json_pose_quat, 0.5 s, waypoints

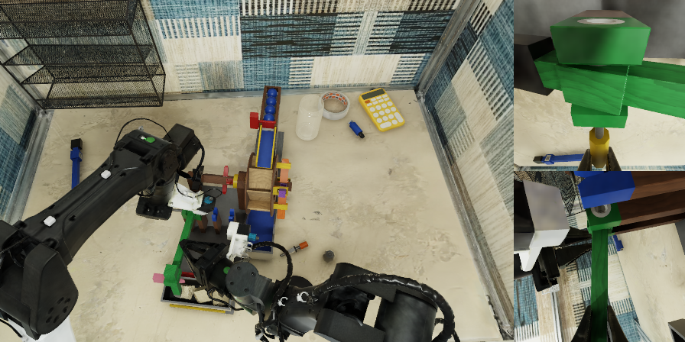R 244 95 121, 62 77 -14, -26 3 -96, 14. L 344 167 108, 8 27 -96, -99 16 -3, 13. Camera 19 -46 827, 49 -2 -87, -5 -100 -1
{"right": {"position": [0.244, 0.095, 0.121], "rotation": [0.638, -0.680, 0.330, -0.147], "gripper": 0.014}, "left": {"position": [0.344, 0.167, 0.108], "rotation": [0.119, -0.642, 0.753, 0.080], "gripper": 0.013}}

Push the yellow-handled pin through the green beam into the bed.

{"right": {"position": [0.243, 0.095, 0.120], "gripper": 0.000}, "left": {"position": [0.342, 0.155, 0.107], "rotation": [0.117, -0.640, 0.756, 0.072], "gripper": 0.000}}
